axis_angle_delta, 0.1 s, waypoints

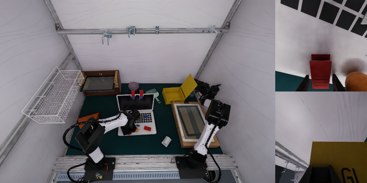R 575 -447 222, 90 43 9, -1 23 -97, 25. L 202 115 30, 0 -1 -100, 37 -93 1, 38. Camera -134 52 890, 66 0 -75, -1 -100 0

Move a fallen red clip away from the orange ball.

right rotation: -0.49 0.09 0.86 0.8; gripper: 5.0
left position: 0.0 0.0 0.0; rotation: -0.32 0.25 -0.91 0.3; gripper: 0.0
